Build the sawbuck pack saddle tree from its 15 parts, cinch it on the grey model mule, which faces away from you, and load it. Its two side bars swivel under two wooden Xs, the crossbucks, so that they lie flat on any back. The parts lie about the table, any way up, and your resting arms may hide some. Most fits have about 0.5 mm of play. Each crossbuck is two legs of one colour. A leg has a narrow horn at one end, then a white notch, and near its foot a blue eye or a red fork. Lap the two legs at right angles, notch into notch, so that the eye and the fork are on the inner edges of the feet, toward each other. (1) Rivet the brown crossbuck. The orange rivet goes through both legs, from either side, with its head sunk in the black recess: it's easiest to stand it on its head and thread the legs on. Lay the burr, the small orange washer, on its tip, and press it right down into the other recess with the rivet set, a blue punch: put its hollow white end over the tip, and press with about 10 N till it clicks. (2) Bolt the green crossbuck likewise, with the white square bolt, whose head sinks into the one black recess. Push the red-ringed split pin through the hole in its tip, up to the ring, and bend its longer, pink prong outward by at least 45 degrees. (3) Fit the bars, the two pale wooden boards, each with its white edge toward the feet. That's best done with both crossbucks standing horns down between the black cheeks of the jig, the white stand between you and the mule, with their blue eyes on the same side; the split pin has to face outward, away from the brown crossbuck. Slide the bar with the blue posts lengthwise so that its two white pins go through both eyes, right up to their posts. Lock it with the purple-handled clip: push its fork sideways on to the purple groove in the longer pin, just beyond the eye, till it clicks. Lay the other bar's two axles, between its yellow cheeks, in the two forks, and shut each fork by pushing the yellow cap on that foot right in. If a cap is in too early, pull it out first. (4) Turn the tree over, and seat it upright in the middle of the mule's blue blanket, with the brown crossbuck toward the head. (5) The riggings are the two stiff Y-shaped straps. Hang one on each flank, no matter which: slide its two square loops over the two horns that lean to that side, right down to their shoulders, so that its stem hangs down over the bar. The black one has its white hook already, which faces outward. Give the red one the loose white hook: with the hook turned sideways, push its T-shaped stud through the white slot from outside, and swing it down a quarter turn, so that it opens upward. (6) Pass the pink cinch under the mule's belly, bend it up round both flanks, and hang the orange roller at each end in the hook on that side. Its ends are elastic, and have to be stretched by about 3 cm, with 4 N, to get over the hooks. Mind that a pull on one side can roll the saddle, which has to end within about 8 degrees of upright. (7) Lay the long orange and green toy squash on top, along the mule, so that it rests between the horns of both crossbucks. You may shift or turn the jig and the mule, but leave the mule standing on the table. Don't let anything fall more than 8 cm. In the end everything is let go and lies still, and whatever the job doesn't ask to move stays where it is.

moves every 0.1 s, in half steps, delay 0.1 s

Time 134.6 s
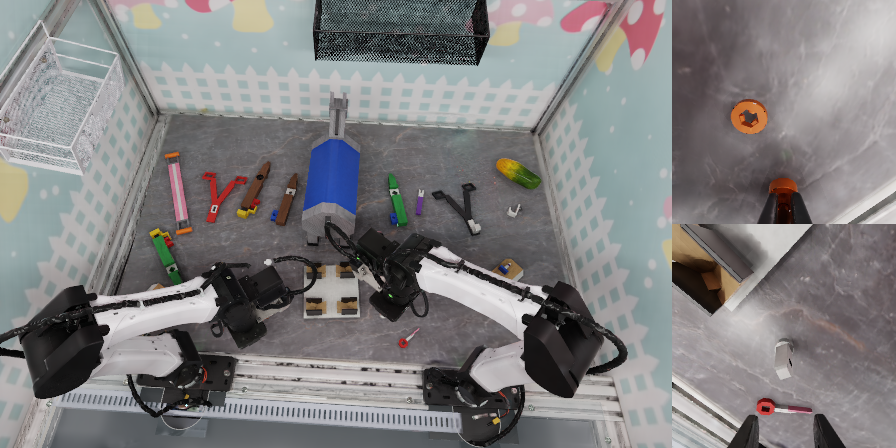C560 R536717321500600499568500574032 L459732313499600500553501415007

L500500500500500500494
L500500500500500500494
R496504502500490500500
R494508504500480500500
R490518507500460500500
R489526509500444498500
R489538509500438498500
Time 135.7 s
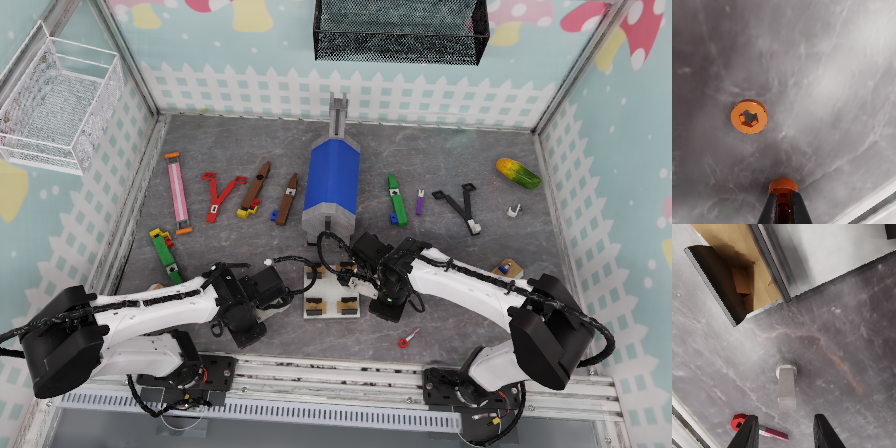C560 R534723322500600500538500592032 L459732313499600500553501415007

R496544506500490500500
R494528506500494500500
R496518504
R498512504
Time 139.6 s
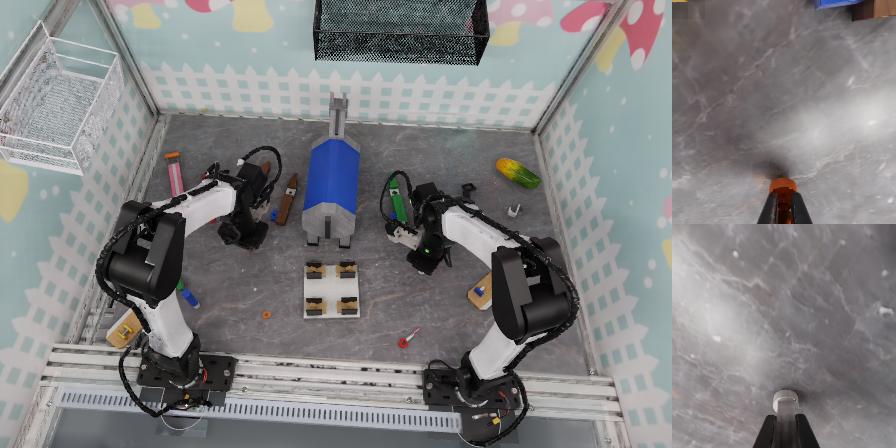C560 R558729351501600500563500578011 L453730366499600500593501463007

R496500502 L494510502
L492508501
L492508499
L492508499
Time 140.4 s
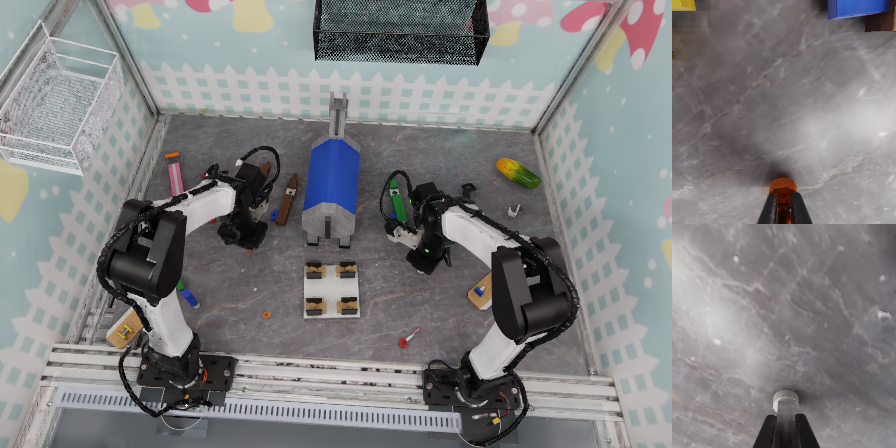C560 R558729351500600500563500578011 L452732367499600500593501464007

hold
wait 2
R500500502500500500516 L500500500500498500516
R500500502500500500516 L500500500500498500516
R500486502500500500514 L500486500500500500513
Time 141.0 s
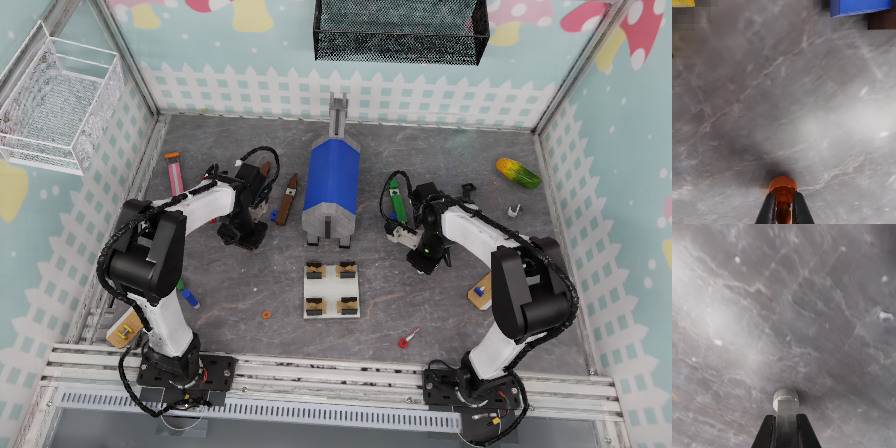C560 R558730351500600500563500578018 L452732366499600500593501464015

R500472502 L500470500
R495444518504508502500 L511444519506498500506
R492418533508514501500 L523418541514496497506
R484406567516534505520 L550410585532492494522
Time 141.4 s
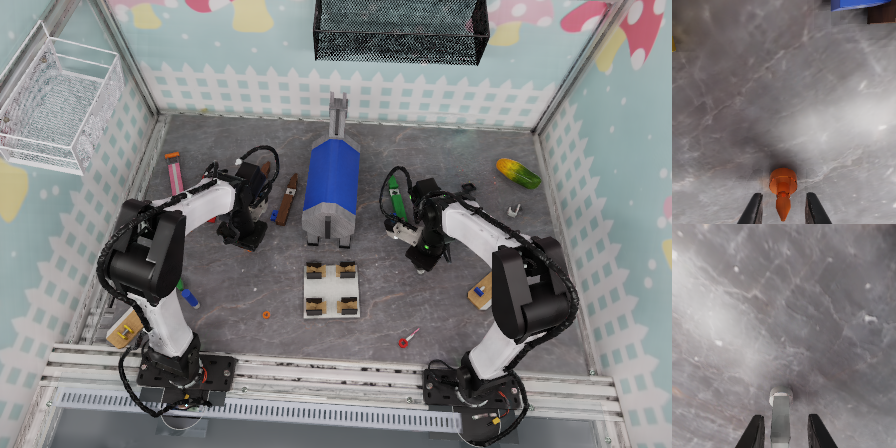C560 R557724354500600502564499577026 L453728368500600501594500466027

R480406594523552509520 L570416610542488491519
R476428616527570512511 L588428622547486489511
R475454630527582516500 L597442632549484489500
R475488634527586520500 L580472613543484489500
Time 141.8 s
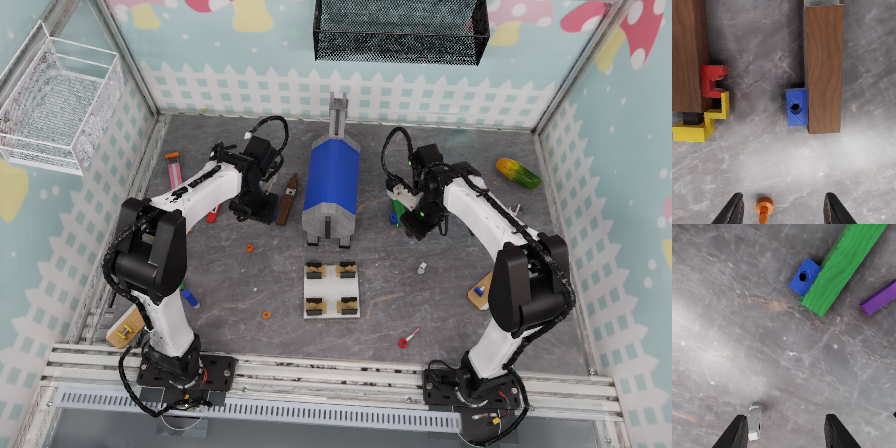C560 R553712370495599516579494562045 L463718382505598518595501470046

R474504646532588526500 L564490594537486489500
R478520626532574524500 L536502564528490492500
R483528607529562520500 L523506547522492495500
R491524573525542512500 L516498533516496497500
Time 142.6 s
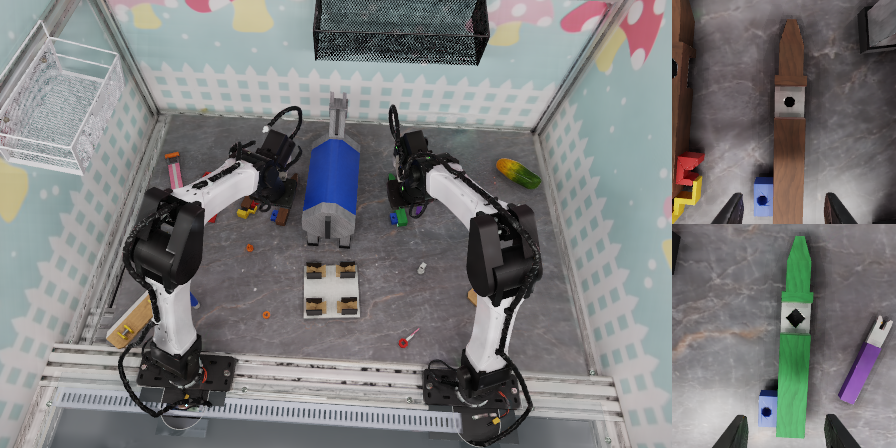C560 R547720392493594532598501518045 L472720395508594533597499477046

R505496518508508499500 L509494511508500501500
R505496516508508499500 L509494509506500502500
R505496516508506499500 L507494508
R505496514508506499500 L502496506
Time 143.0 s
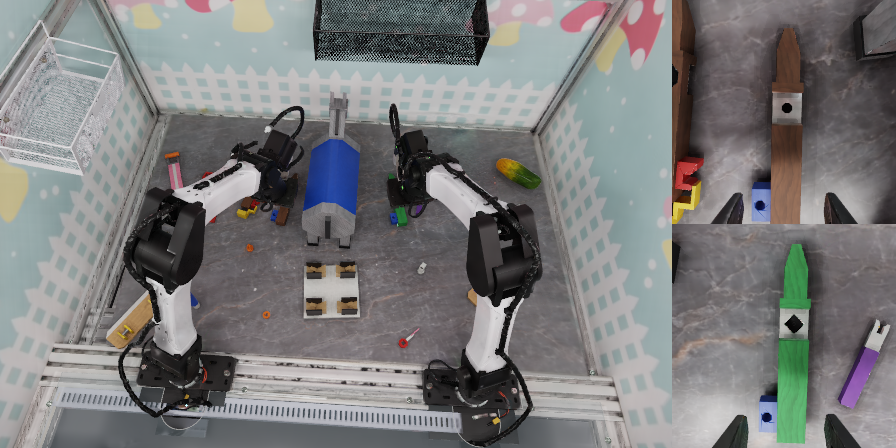C560 R547720394493594534599502516045 L472720396507593535597501477046

R505500508 L500496504
L500496504
L500496504
L500496502
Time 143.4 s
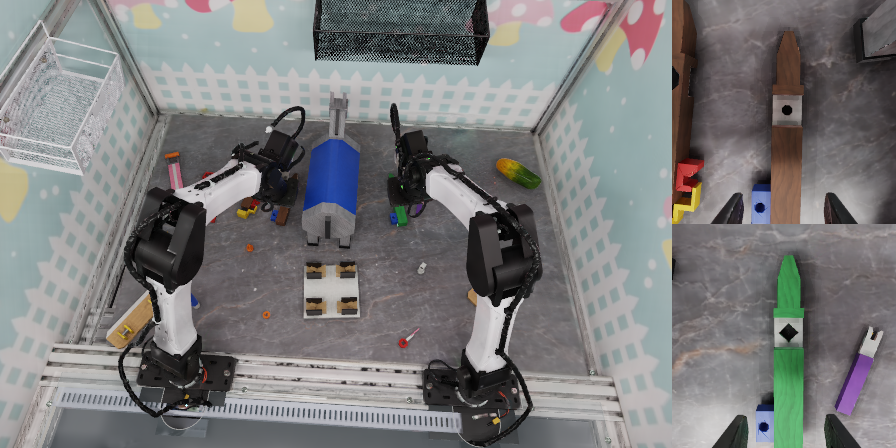C560 R547720395494593536599501514045 L472720396507593535597501477046

L500496502
L502496502
L500496502
R500496498 L500496502
R500496498 L500496502
R500496498
R500496498
R498494500
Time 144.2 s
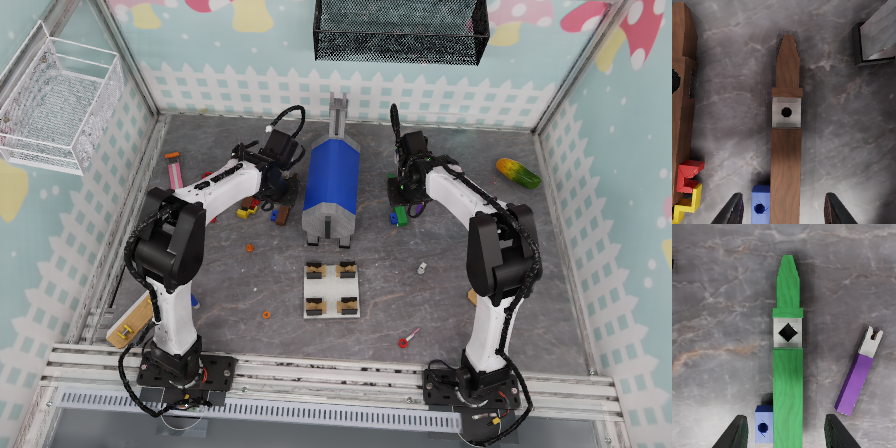C560 R548720395494593536599501514045 L473719396507593536597501477046

R498494500
R498494500
R500494500
R500494500
R500494500
R500496500
R500496500 L502516504
R500496500 L507532510500502500500
R500494500 L507546510
R498496500 L507548510
R500496500 L504544506
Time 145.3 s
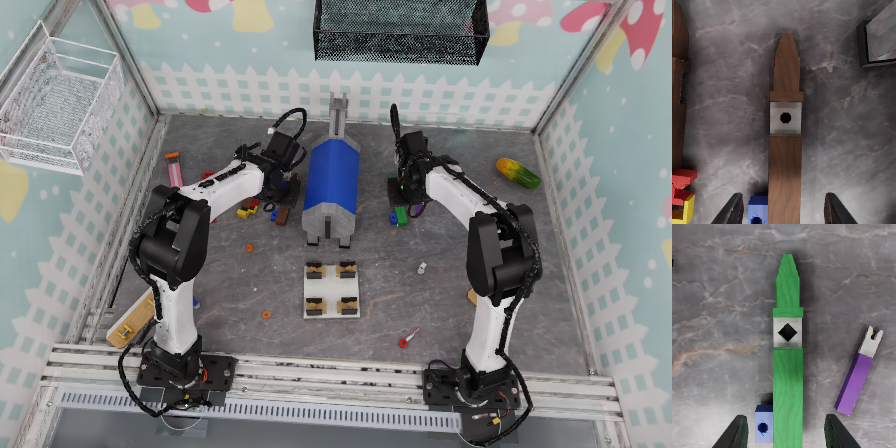C560 R548720395494593536599501514045 L473723398507593536597501477046

R498496500 L502540502
R500496500 L500538498
L500536496
L500536494
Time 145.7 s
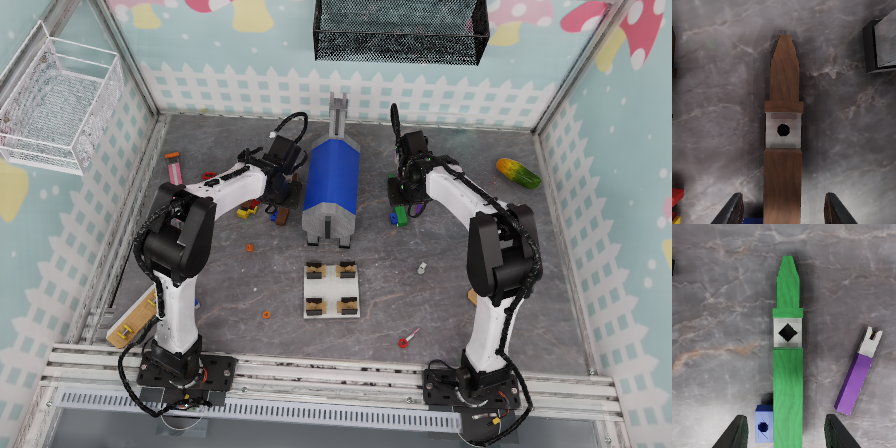C560 R548720395494593537599501514045 L474727399507593537597501477046

L498536494
L498536494
L497532492
L497526492
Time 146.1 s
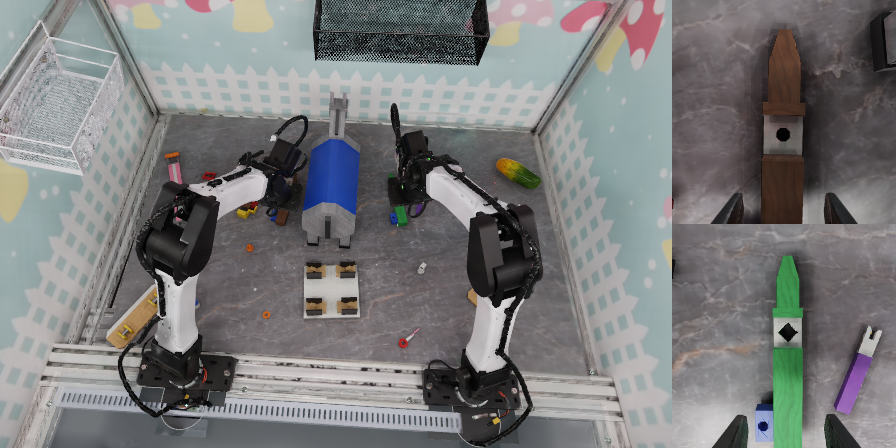C560 R548720395494593537599501514045 L474729399508593537597501477046

L497520492
L497518492
L497518490
L497518492
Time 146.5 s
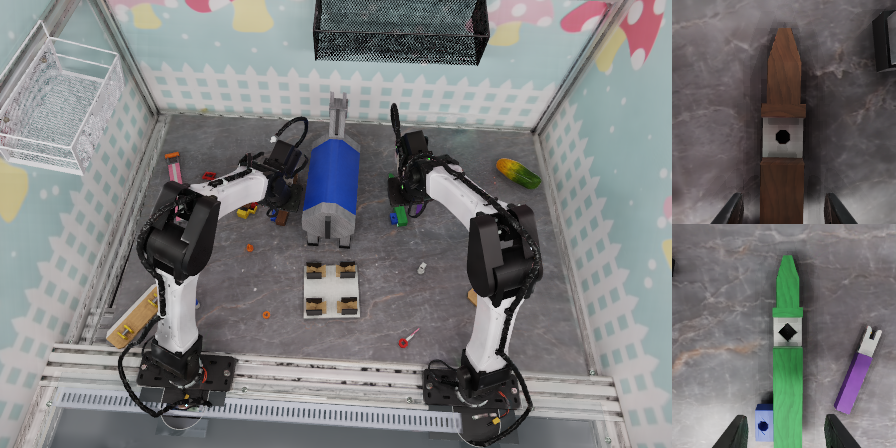C560 R548720395494593537599501514045 L474730399508593537597501477046

L498512494
L500504498
hold
hold
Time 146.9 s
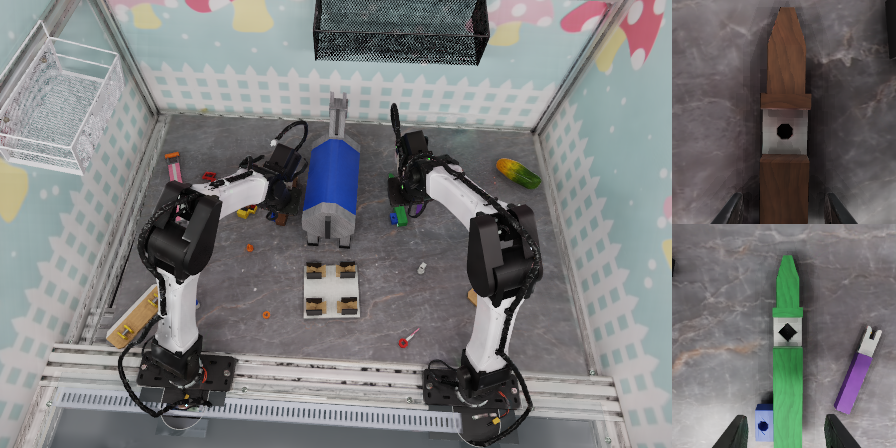C560 R548720395494593537599501514045 L474732398507593536597501477046

hold
L500498500500502500460
L500498500500502500460
L500498500500502500474
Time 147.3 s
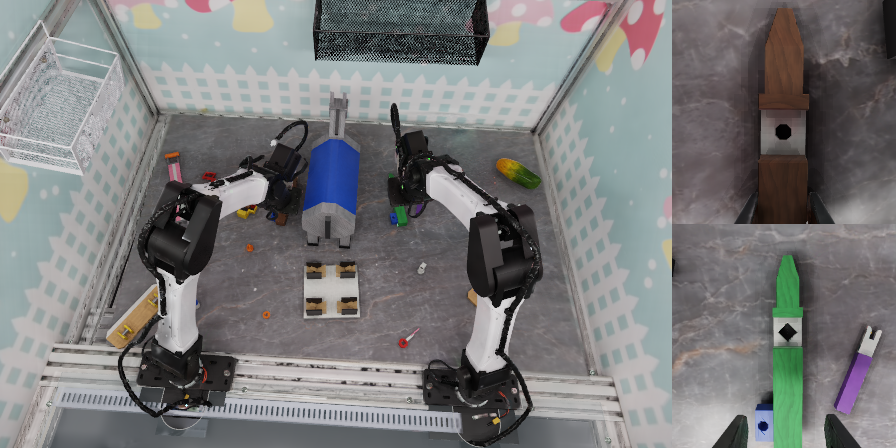C560 R548720395494593537599501514045 L474732398508593536597501477025

L500498500500500500478
L500498500500500500478
L500498500500500500478
R499514508
R499528516
R497542518
R497552520
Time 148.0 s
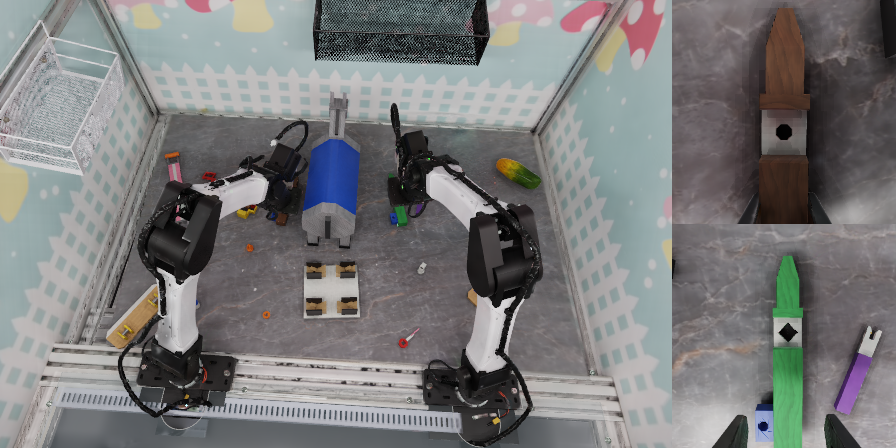C560 R548720395494593537599501514045 L474732398508593536597501476024

R497560516
R499562512
R501560508
R502560502494498498500
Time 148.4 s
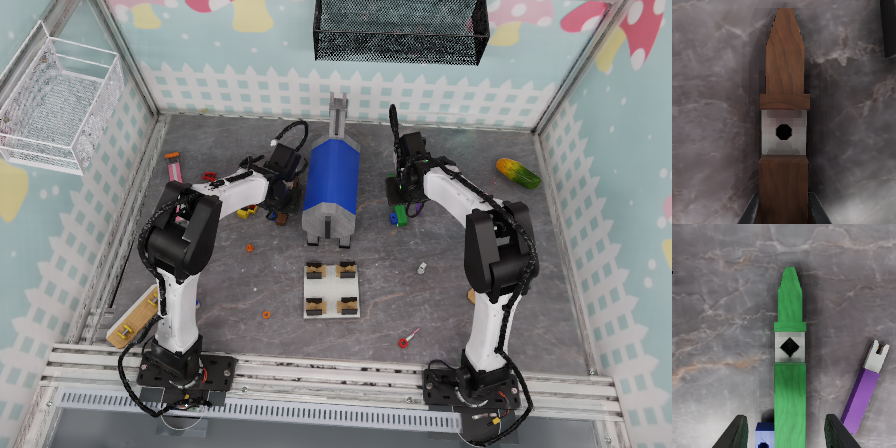C560 R547722398493592539599501514045 L474732398508593536597501476024

R502562500494498496500
R504562498494500496500
R504562496494500496500
R504556496494500498500
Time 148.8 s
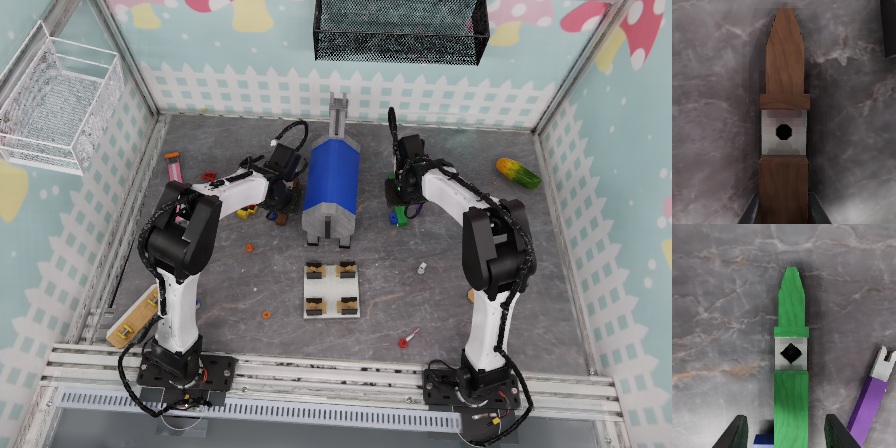C560 R547725398493592539599501515045 L474732398508593536597501476024

R504550496494500498500
R502544498
R504544496494500498500
R504544496494500498500
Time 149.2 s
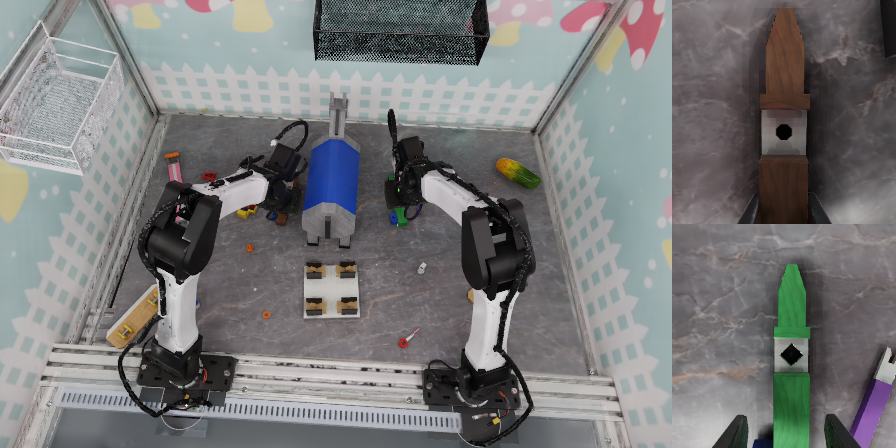C560 R547726398493592539599501515045 L474732398508593536597501476024

R504544496494500498500
R504540494494500498500
R504524496
R502504502
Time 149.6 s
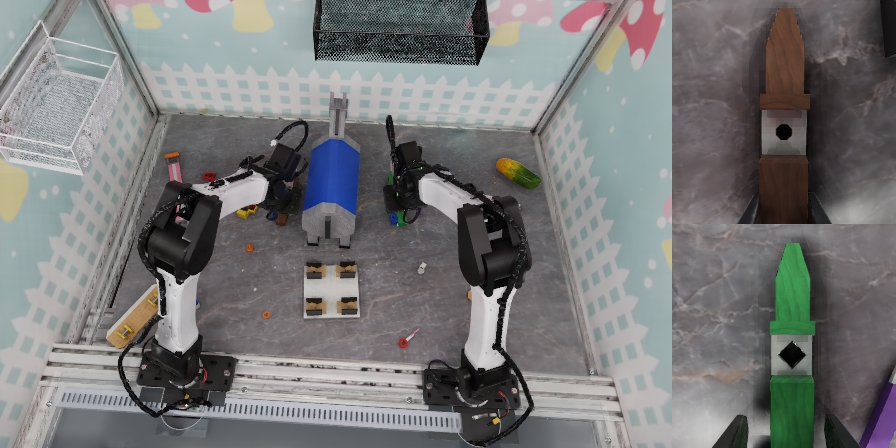C560 R547732397494593536599500515045 L474732398508593536597501476024

R502496504
R500496502
hold
hold
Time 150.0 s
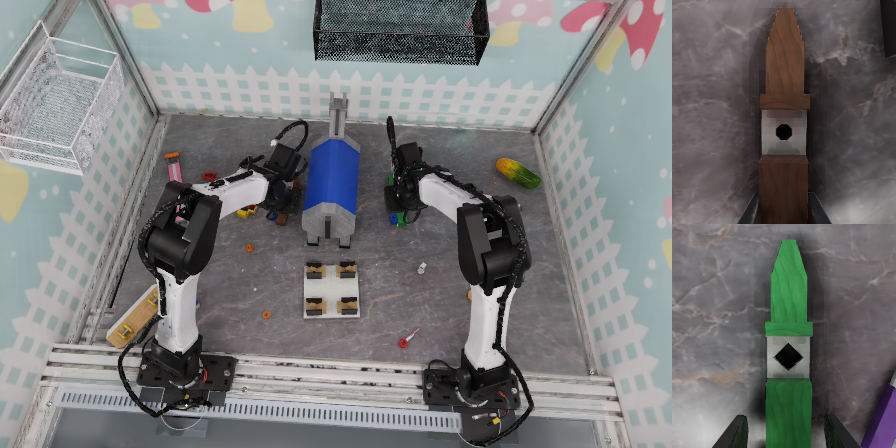C560 R547732398494593537599500514045 L474732398508593536597501476024

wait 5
R500498500500500500460
R500498500500500500460
R500498500500500500475
R500498500500500500477
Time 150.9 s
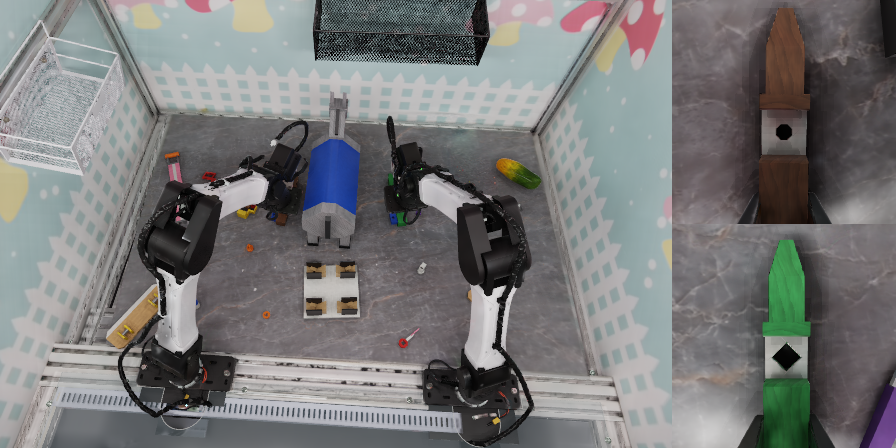C560 R547732398494593537599500514023 L474732398508593536597501476024

R500498500500500500477
R500498500500500500477
R500486500 L500484500
R500474500 L500470500
R507452489498490496490 L491440483500494500490
R515428481496482494490 L482412469502488498490
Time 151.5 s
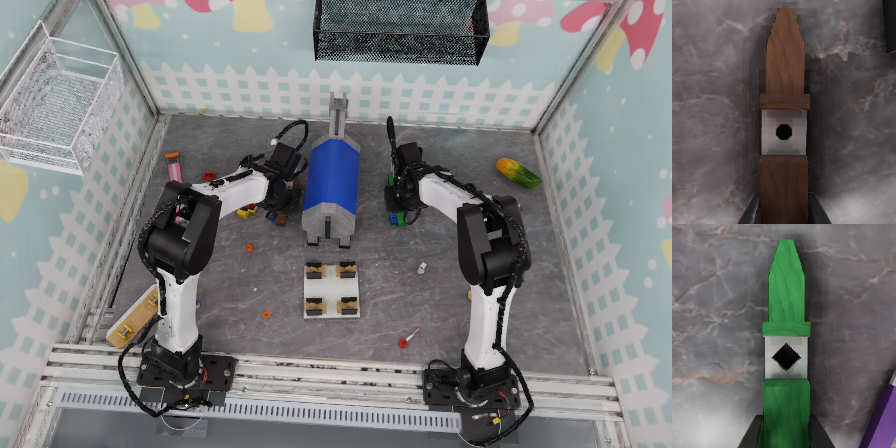C560 R547732397495593536599500515024 L473732397507594534597502476024

R535418456491456491490 L459396431504474498490
R552414436489436489490 L439400400504462498490
R566426407485412487490 L419432365498452502490
R566448381481394487490 L408460350494446504490
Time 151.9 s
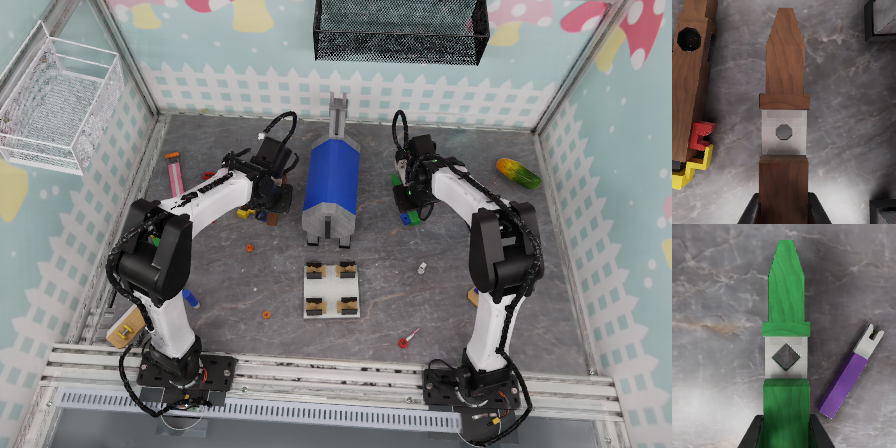C560 R553722392493595531594496533024 L468715387506593536599499486024

R556468356477380490490 L404488350494442504490
R546472347478374495490 L400500354496442504490
R534468343484370505490 L416524387500450506490
R523462342491368515490 L432544418500458506490
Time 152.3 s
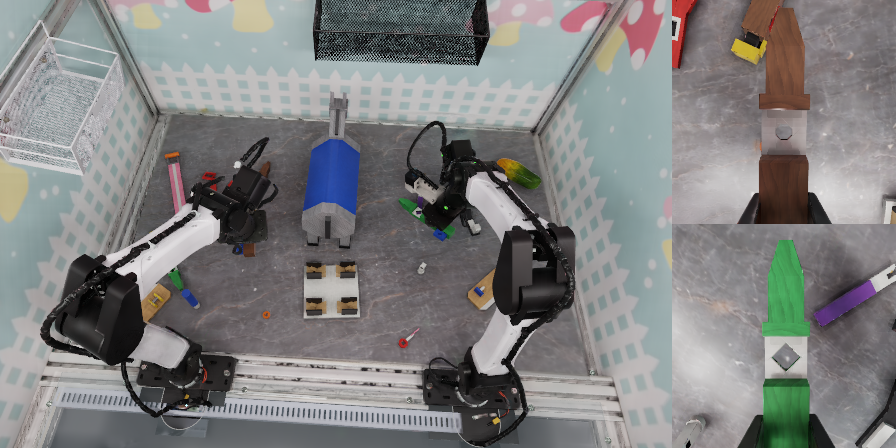C560 R565716374486598516565496576024 L454710363497594535600499510024

R512468347495376522490 L459554459500472506490
R500474352498382526490 L475552484502482506490
R490498380498406526490 L490528505506488504490
R484516407498428524490 L497514512508492501490
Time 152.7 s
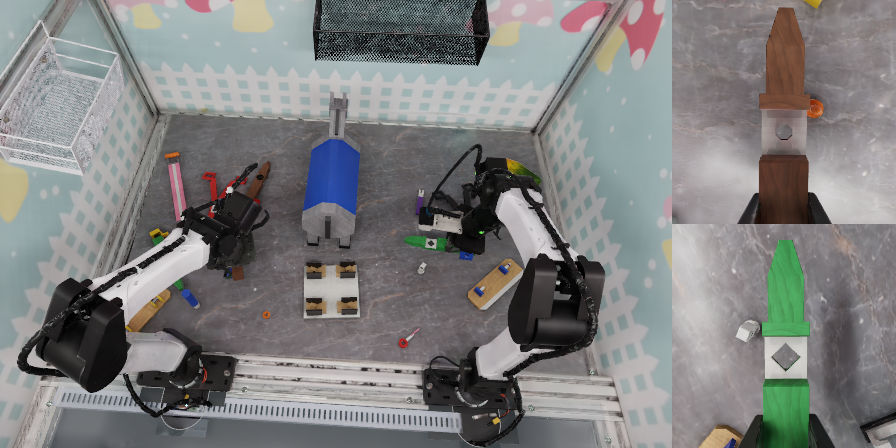C560 R571712355474597505515499599024 L448717353491595531598502521024

R482526439497454518490 L497508510506494502490
R483524461497472514490 L495510508506494504490
R487510479499486510490 L494510506504494504490
R489502487499494508490 L492510505504496504490
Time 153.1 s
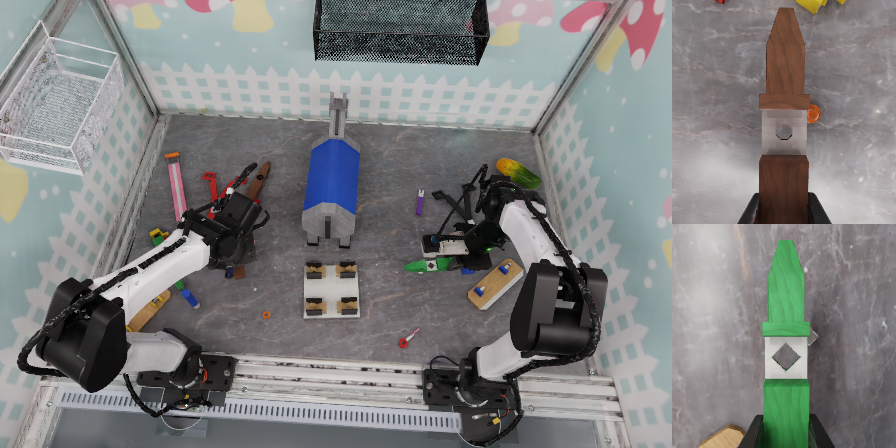C560 R570716347469595498491499600024 L448717354492594533597501523024

R489498487497498508490 L494510502
R489498483495498508490 L494510500
R491498481493500509490 L496506500
R491498481493500509490
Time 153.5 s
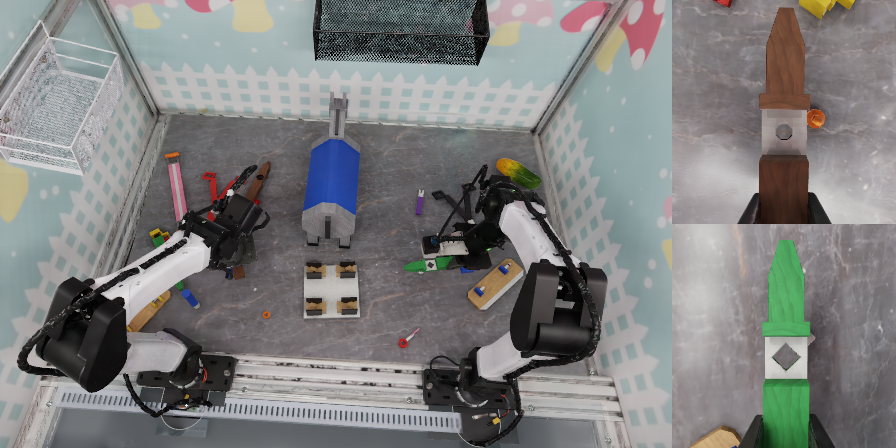C560 R570716347468595499489497599024 L448718355490593535597501524024

R491498481492500507490
R493498484492500505490
R495498486494500502490
R497498492
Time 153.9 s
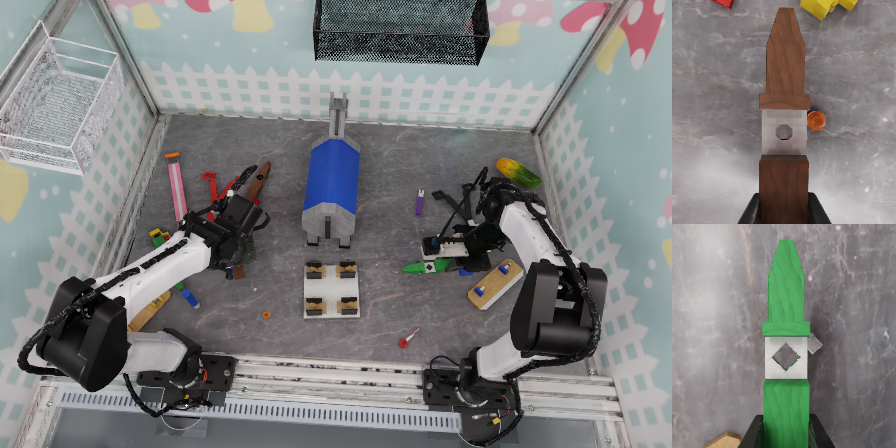C560 R569716346466594497489499599024 L448718355490593535597502524024

R500498496
hold
hold
hold
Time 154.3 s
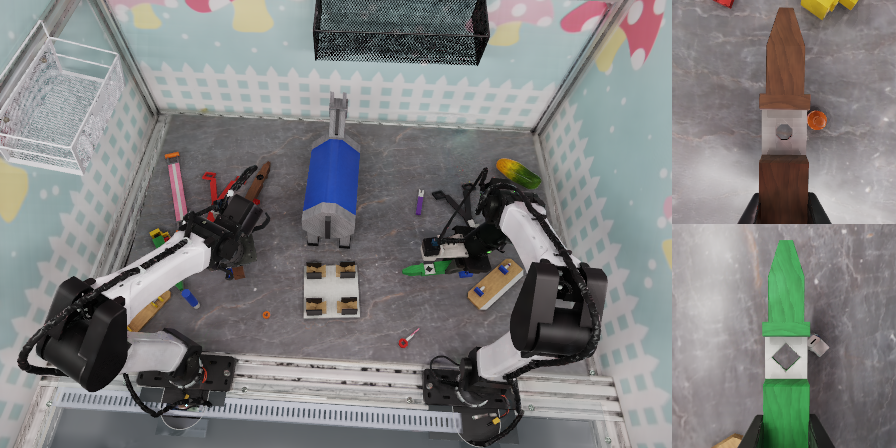C560 R569716345465594496489500599024 L448718355490593535597502524024

hold
L516506503
L530514506502500502490
L537520510
L533518516508496499490
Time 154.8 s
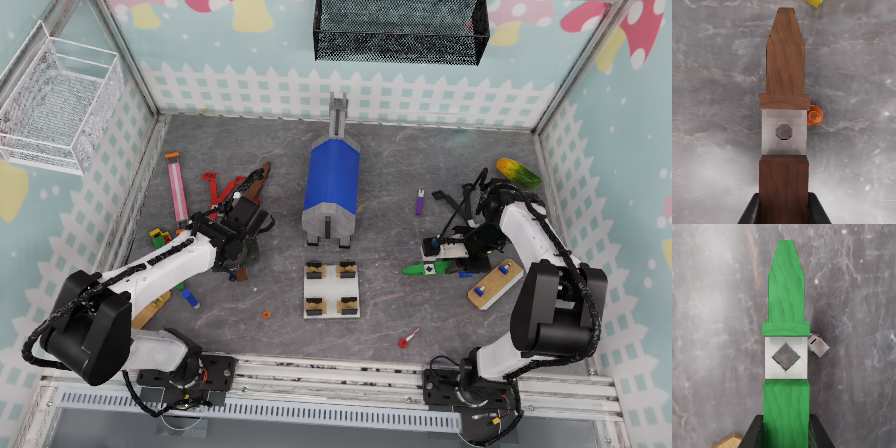C560 R569716345465594496489500599024 L450721354489594533597504522024

L523512518510494497490
L519510517508494497490
L517510513506494498490
L511506509506496500490
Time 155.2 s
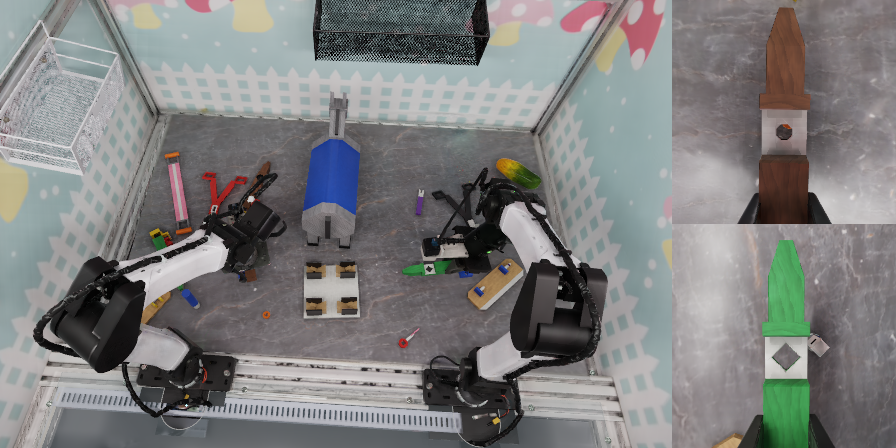C560 R569716345465594496489500599024 L454724356489593535597503523024

L507506508506496500490
L502508506
L500514504
L500514504
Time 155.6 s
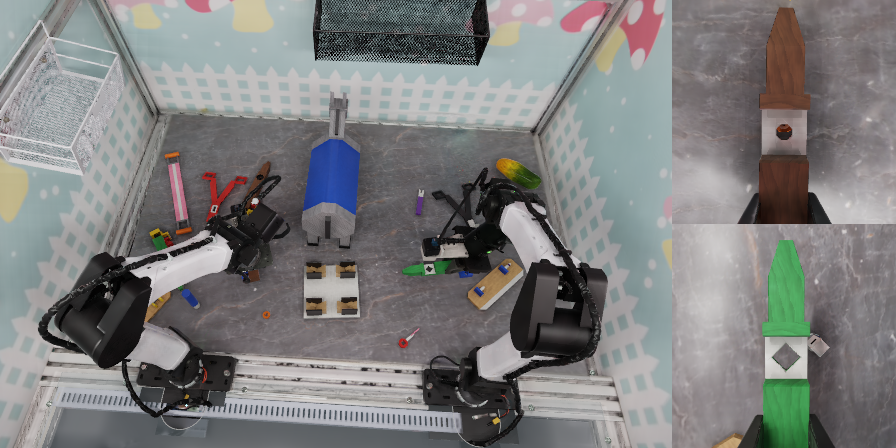C560 R569716345465594496489500599024 L455726356488593536597503524024

L500508506
L502502506
L502498506
L500498504
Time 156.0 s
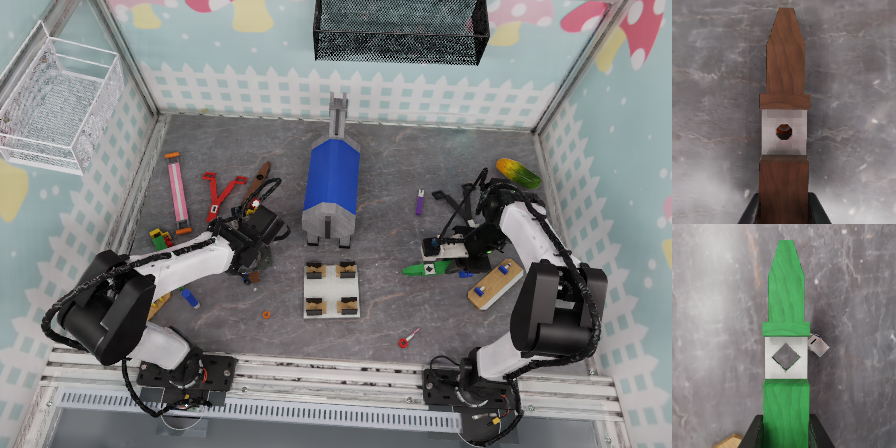C560 R569716345465594496489500599024 L455727356488592536597502525024

hold
hold
L500504502
L500510502
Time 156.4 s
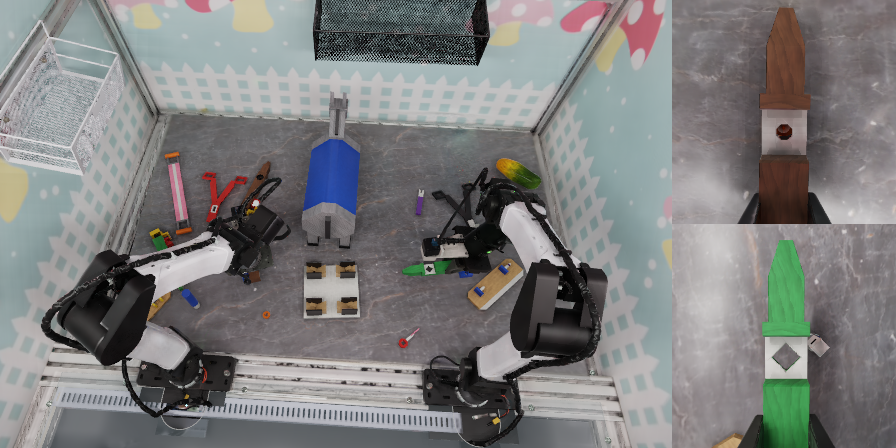C560 R569716345465594496489500599024 L455727357488592537597502525024

L500516502
L500518502
L500516502
L500514504
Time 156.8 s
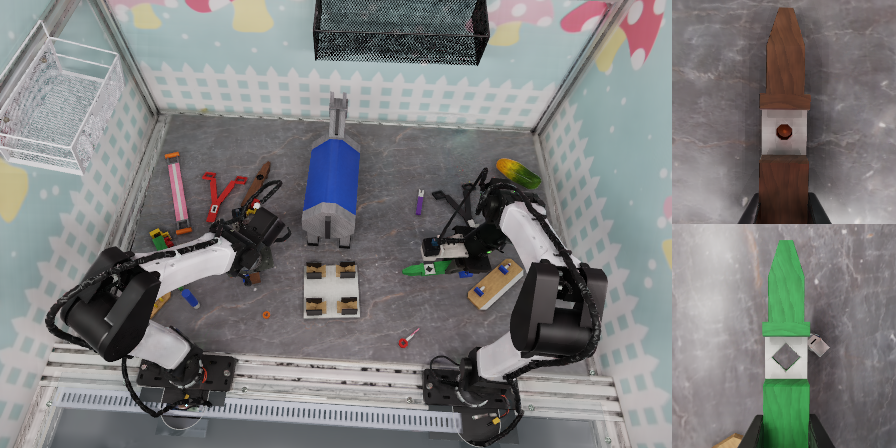C560 R569716345465594496489500599024 L455730356488592537597503525024

L500516504
L502514506
L500514504
L500514506
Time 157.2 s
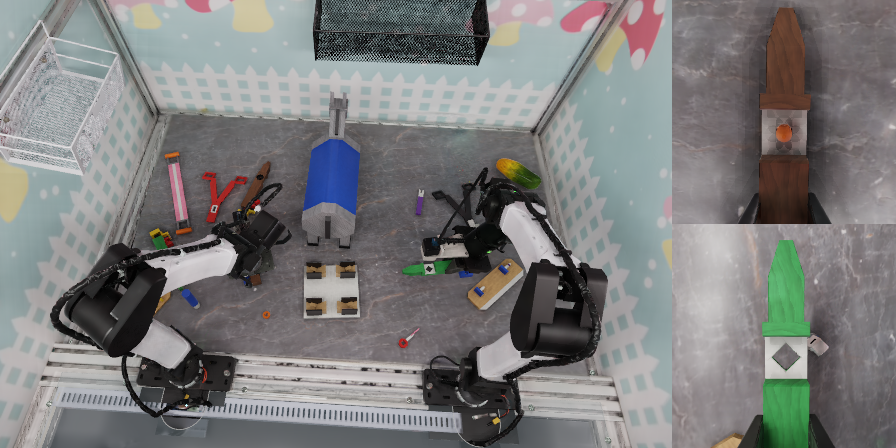C560 R569716345465594496489500599024 L455732356488592537597503525024

L500510504
L500500500
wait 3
L498494500
L498488500
L498472500
L498458500
L500440500
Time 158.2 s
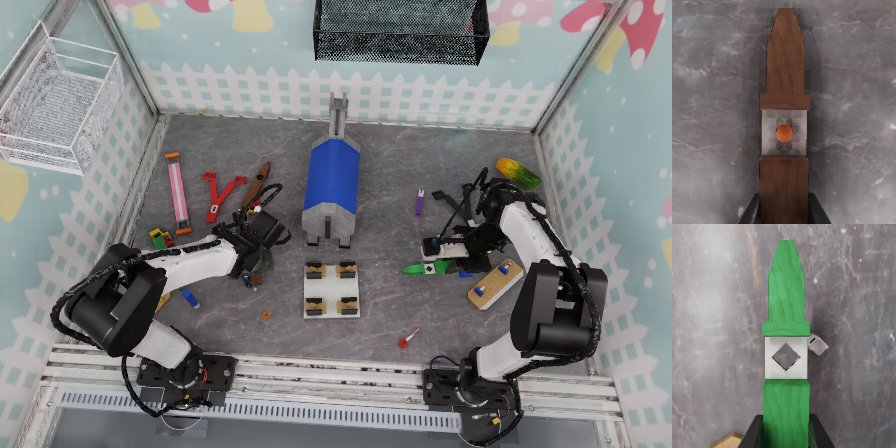C560 R569716345465594496489500599024 L454732356488592537597503525024

L502428504
L494432502
L484442497
L475460492
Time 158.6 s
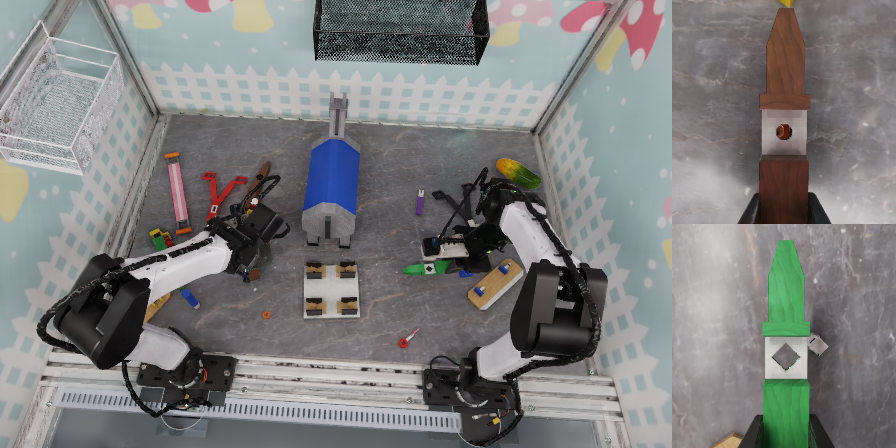C560 R569716345465594496489500599024 L455724357489592538597501525024

L474470494
L478476497
L480480495
L486484495
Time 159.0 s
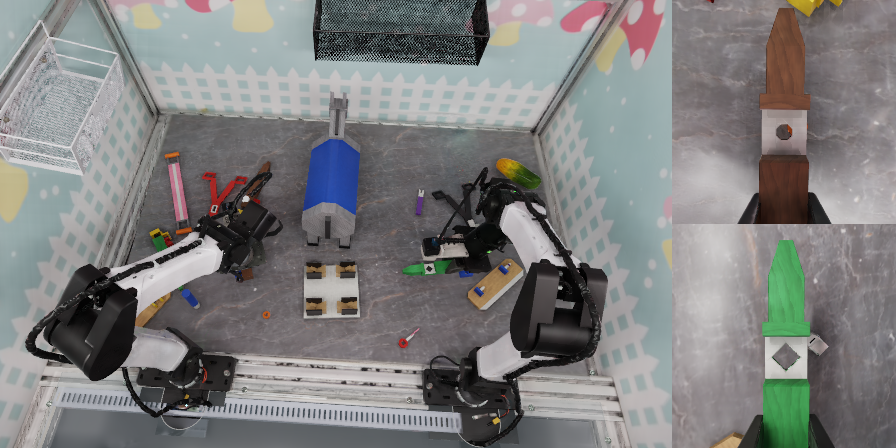C560 R569716345465594496489500599024 L451721356488592538596502526023

L483488493496502500490
L481492489
L483494489
L489494491
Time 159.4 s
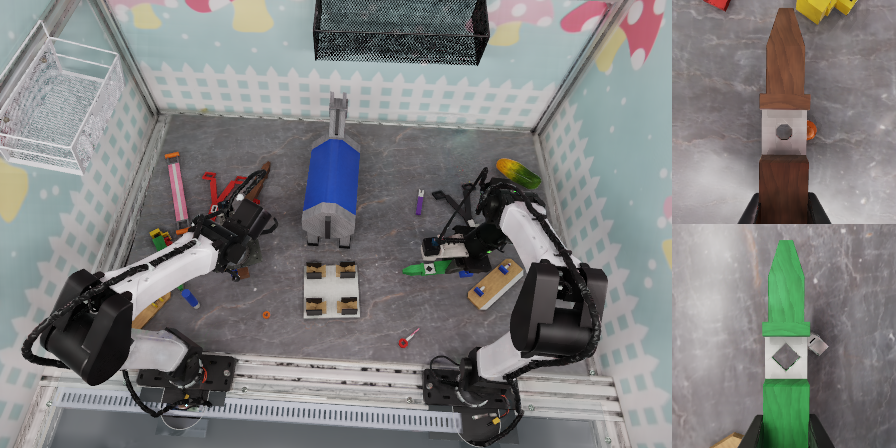C560 R569716345465594496489500599024 L449720356487592538596503527023

L495494492
L497496492
L497496492
L497494492
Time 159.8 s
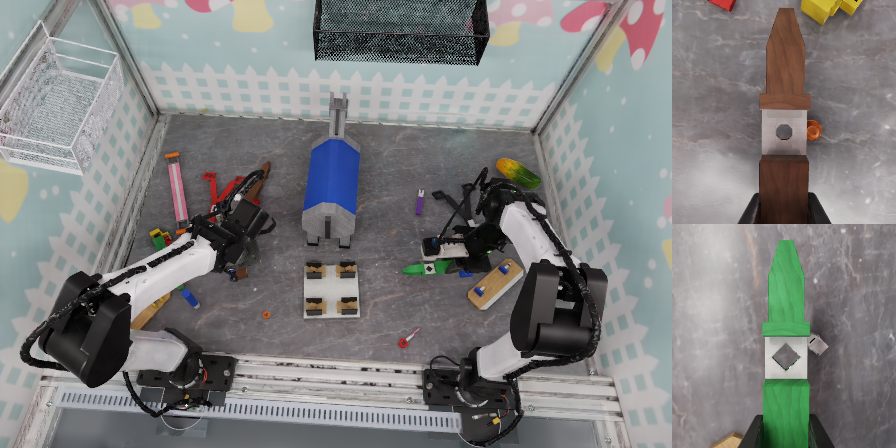C560 R569716345465594496489500599024 L448720356486592538596503527024

L500496494
L502496496
hold
hold
